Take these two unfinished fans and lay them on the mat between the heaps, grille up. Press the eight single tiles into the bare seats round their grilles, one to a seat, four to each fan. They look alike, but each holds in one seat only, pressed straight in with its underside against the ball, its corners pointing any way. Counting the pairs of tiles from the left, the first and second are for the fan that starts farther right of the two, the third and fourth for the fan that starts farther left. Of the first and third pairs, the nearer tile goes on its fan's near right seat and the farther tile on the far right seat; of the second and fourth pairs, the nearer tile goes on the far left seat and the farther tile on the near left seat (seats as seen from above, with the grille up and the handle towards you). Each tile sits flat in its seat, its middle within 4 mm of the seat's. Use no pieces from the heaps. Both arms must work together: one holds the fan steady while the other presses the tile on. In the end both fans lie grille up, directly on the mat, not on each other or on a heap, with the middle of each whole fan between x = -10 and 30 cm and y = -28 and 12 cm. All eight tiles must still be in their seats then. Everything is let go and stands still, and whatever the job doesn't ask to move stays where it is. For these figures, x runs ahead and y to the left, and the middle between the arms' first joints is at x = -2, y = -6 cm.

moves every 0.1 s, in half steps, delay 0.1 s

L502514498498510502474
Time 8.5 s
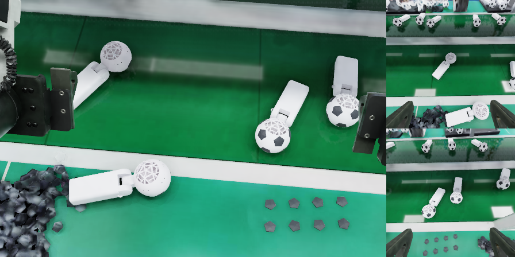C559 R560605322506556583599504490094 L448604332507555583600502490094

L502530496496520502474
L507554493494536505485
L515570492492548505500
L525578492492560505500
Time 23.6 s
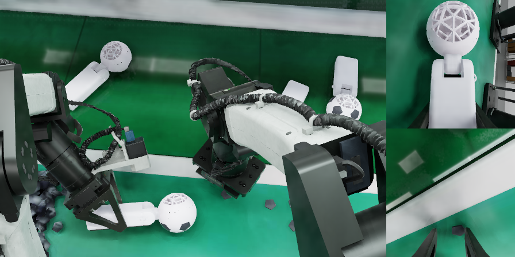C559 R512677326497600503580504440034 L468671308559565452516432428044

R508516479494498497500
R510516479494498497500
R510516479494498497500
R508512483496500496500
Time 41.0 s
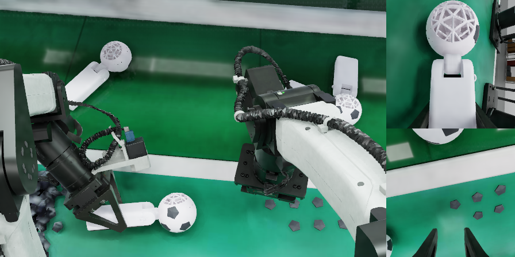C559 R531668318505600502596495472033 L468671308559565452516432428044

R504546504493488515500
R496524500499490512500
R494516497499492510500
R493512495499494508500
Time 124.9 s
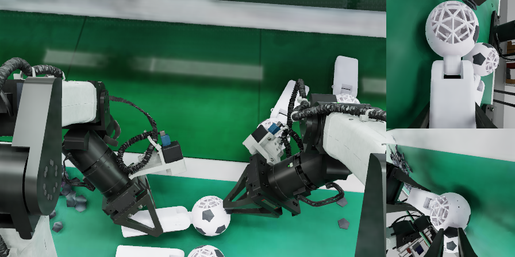C559 R511665312426567490568573489017 L482671306559565452517432429044

L498504504
L498504504
L498504504
R498500496498498500490 L498504504
R494502497498496500490 L498504504
R492506497498494500490 L498504504
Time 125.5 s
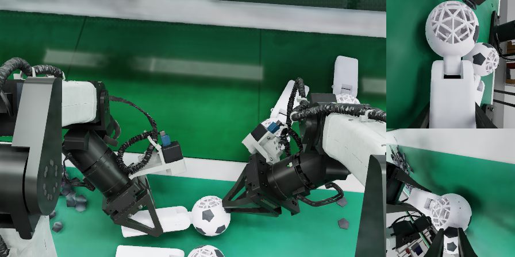C559 R511665312426567491568573489017 L482671306559565452517432429044

R490508497498494500490 L498504504
R492508497498494500490 L498504504
R492508497 L498504504
R494506497 L498504504
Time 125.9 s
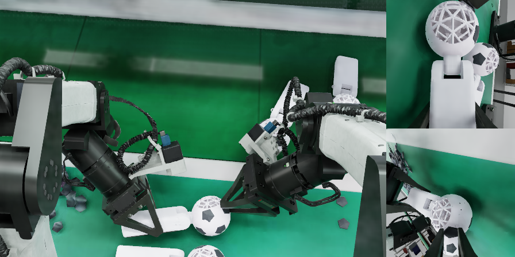C559 R510665312428568490569572492017 L482671306559565452517432429044

R496504496 L498504504
R496504496494498503490 L498504504
R496504496494498503490 L498504504
R496504496494498503490 L498504504
R498502498 L498504504
L498504504
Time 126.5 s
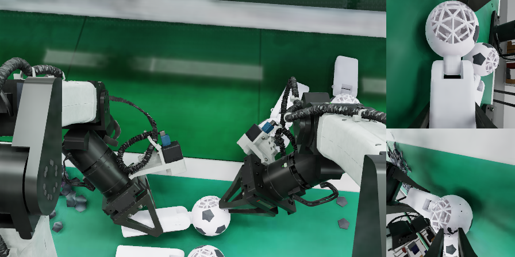C559 R510666312428568489569572492017 L482671306559565452517432429044

L498504504
L498504504
L498504504
R498502498496500502518 L498504504
R498502498496500502518 L498504504
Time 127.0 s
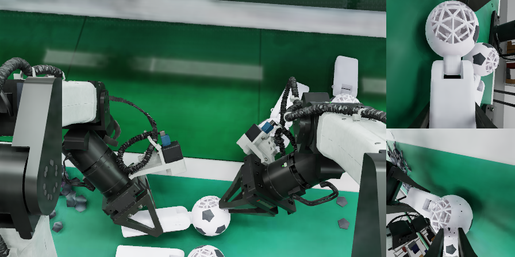C559 R510666312427568489569572492019 L482671306559565452517432429044

R498502498496500502515 L498504504
R502504498 L498504504
R502504498 L498504504
R502504498 L498504504
R506500497498502498500 L498504504
R510496499 L498504504
R522484500500510498500 L498504504
R532474503502514498500 L498504504
R559468502505510485500 L498480504506502501490
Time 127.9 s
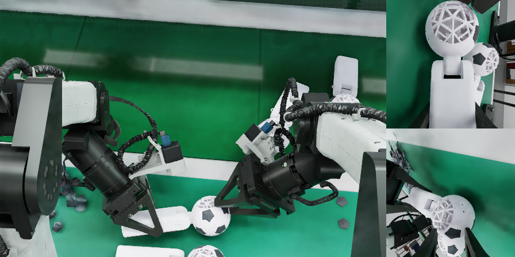C559 R510665312426566489567573490034 L482671306559565452517432429044

R583464502507504473500 L497454506508502501490
R577468503509498471500 L497450506510502501490
R586484500510492461500 L497442510524506502490
R594502491509490451500 L499436514536510501490
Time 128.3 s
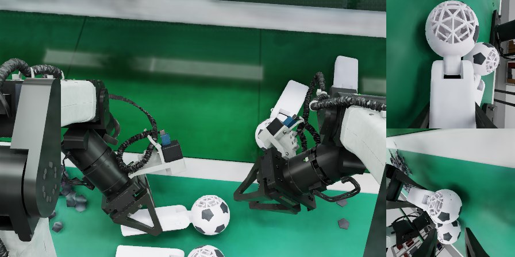C559 R519662313431572493572569490034 L482670307558567454517435426044

R585506490508490455500 L499442510532510499490
R596508493511490451500 L501450510536512499490
R604510494513488447500 L501458508540514498490
R592504497511490451500 L501462506536512497490
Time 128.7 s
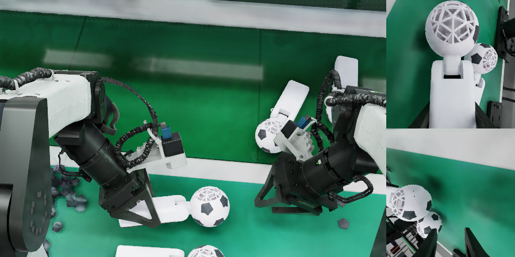C559 R529665312444583491583556495034 L481666310555575464515449416044

R600508496511490447500 L500464504538514496490
R608512498513490445500 L500468504540514496490
R599508501513492450500 L500472502536514497490
R605514502515492446500 L503470506542516496490
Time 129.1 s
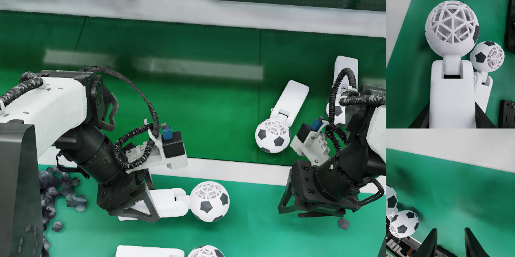C559 R540667311460591492592540500034 L481664312554580475511464407044

R608520500515490442500 L503470510546516496490
R596520499513492449500 L503472506538514496490
R603522502513492449500 L503472508540514496490
R603520506513494452500 L503474512540514498490
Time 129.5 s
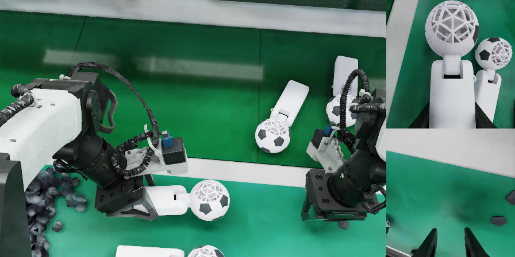C559 R549671309476597493597524506034 L481663314553584486506480402044

R603520506513494452500 L505476508540514498490
R587512506512496459500 L505474508532512497490
R565502508511496467500 L503476514540514496490
R549494509510498475500 L504476518548516497490
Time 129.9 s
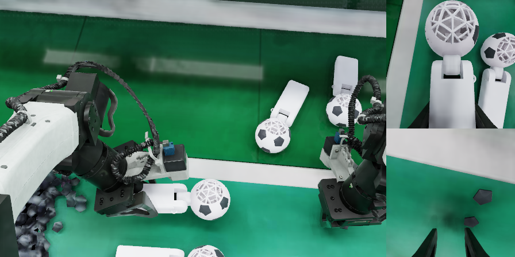C559 R557675309488599495599513510034 L481662315552585495502493400044

R543490508508502479500 L504476518558518498490
R539490506506502481500 L506472524564520498490
R539490504506504481500 L507472529566520498490
R537488505506504481500 L505474534566520498490
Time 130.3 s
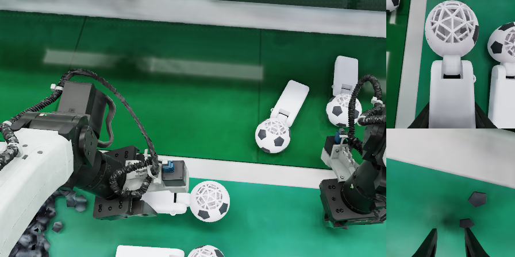C559 R558675309490599496599511511034 L481662316552585511495515401044

R533490505506504483500 L505472536568520497490
R522492502505502487500 L508470537570520497490
R512498499501500492500 L508468539570520499490
R506502497 L508466541572520499490
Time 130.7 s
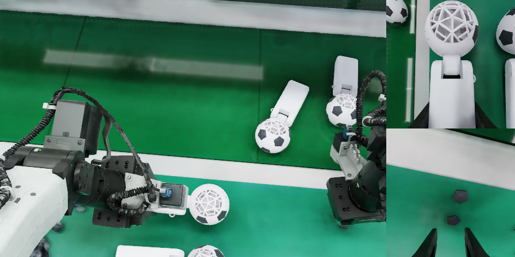C559 R562674310497600499599503509034 L481663318554580527488539409044

L508466543574520499490
L508464543574520499490
L510460543576520499490
L510456545578522496490
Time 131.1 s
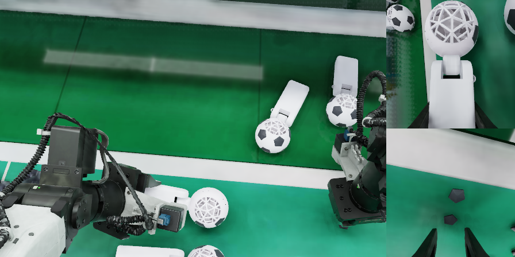C559 R563674310498600499600502510034 L482665319556572541480560422044

L512452541564518496490
L512446537550514495490
L511440535538510494490
L511446529531508493490
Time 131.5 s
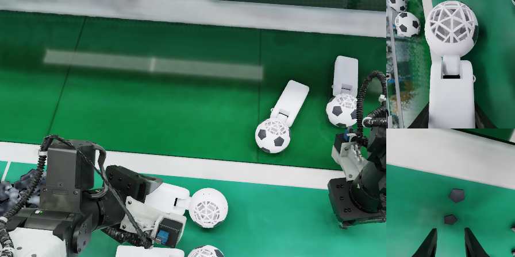C559 R563674310498600499599502510034 L482665322558565550476572435044

L508452521525506494490
L508454519524506494490
L506462516518504494490
L505474510512504497490
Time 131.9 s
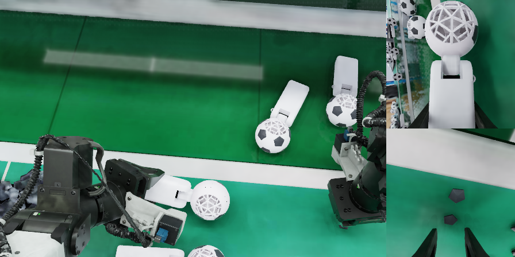C559 R563674310498600499599502510034 L483661324560559554476577441044

L503486506506502497490
L501490506
L499494506
L498496504
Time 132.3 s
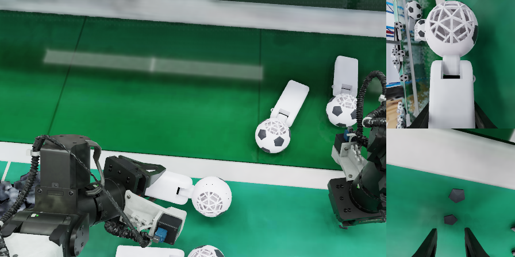C559 R563674310498600499599502510034 L483659324561557554476579443044

L500496504
L500496504
L500496504
L500496502
L500496502
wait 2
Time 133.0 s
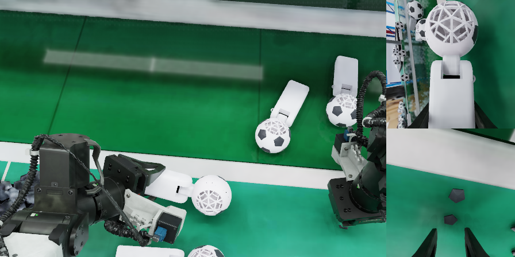C559 R563674310498600499599502510034 L483659325561557555476579444044

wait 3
L498514500
L498526500
L500526498
R500508500 L499538494
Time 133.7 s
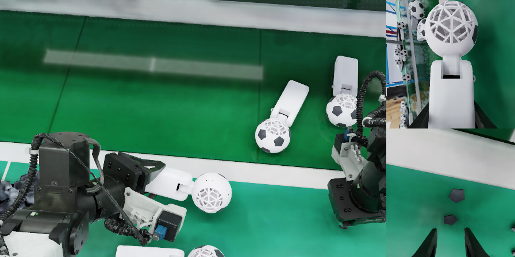C559 R563674310498600499599502510034 L483658326561556556477581446044

R500514500 L499546488
R500520502 L497552486492498501490
R500516504 L497544486492498501490
R501518506 L497540488
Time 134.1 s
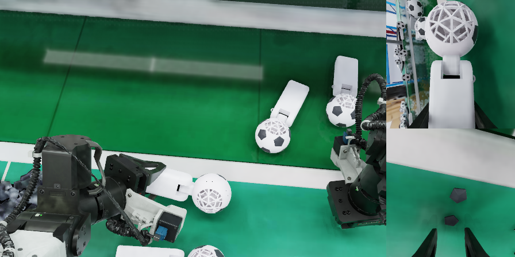C559 R562675309498600498599502510034 L483661326561556556477580445044

R501520506 L497540488
R501518506 L497540486494498501490
R502518504 L496538484492498501490
R503516506 L499536486494498501490
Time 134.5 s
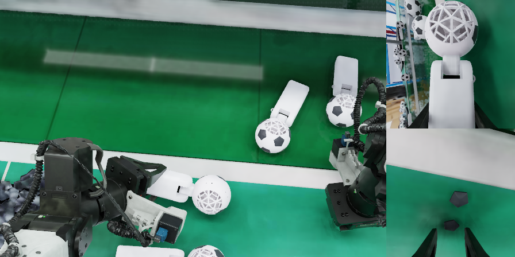C559 R562677310498600499599502510034 L484663326562555556477581446044

R500512504 L499538486492498501490
R500510504 L496540484492498501490
R500508504 L494536484492498501490
R500508504 L496532484492498501490
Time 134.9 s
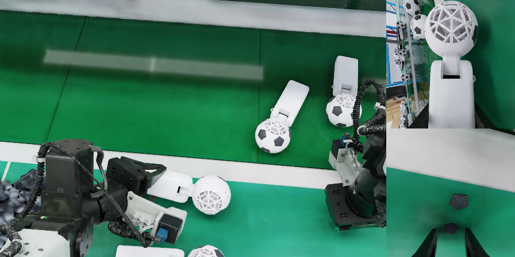C559 R562678310498600499599502510034 L484664327562555557477581447044

R500508504 L498530482492498501490
R500506502 L498530482490498501490
L496530480490498501490
L494526484490498503490
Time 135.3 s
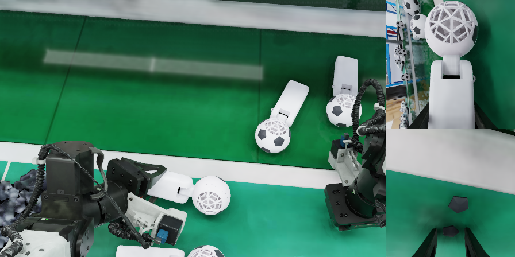C559 R562679310498600498599502510034 L483666326561556556477581446044

L497516490494498503490
L498508496
L498506496
L498506496
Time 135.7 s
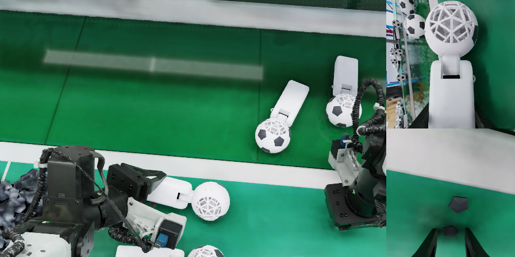C559 R562679310498600498599502510034 L483667325561557555477580444044

L498506498
L498506498
L498506498
L498506498
L498506498
L498506498
L498506498
L498506498
L498506498
L500504496
R500502502500500502492 L500504496
R500500502500500502492 L500504496
R500500500500500502489 L500504496
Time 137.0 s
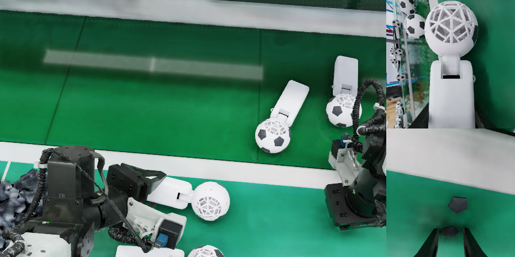C559 R563679310498600499599502510027 L483667325561556555477580444044

R498502500500500502493 L500504496
R498502500500500502476 L500504496
R498502500500500502479 L500504498
R498502500498500502483 L500504498
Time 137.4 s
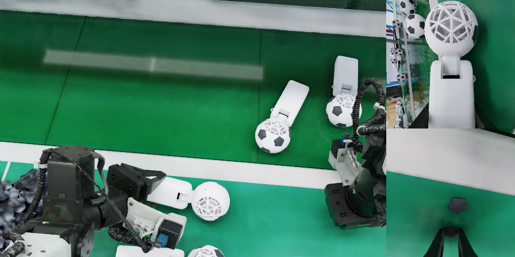C559 R563679310498600499599502510017 L483667325561556555477580444044

R498502500498500502483 L500504496
R498500500500500502483 L500504498
R498490500 L500504498
R498480500 L500504496
R498458500501502506490 L500504496
R496438500501504512490 L500504498
R482414504504508526490 L500504498
R466400505510512537490 L500504498
